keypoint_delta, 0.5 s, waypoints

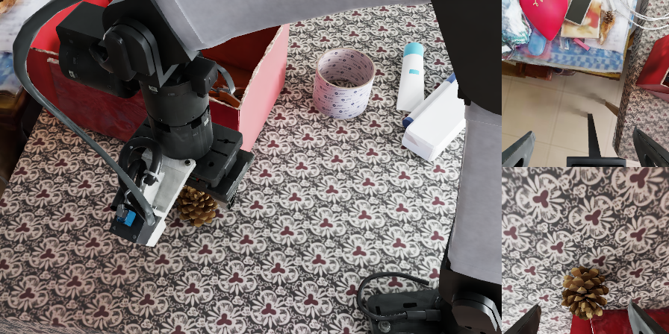R -65 502 325, 1 100 -1, -91 2 42, 78. L -464 254 401, -6 88 47, 100 1 10, 92. Camera 555, 0 82 58, 100 0 0

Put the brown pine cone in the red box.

R500534500504500498496501502 L500500500500499500500500500
